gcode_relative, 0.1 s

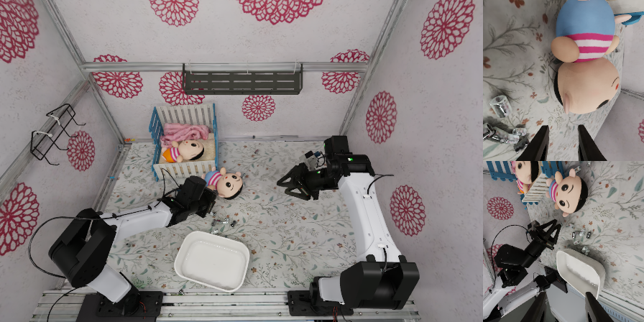R 273 -193 281, 25 71 -65, -19 -63 -76, 40. L 344 53 97, 59 -39 -70, 60 -37 71, 29. Camera -129 -67 889, 64 1 -77, 0 -100 -2

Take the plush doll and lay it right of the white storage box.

T1 G91 G1 X0.0 Y0.0 Z0.0 A0.0 B0.0 C0.0 S39.2
T2 G91 G1 X0.0 Y0.0 Z0.0 A0.0 B0.0 C0.0 S30.0
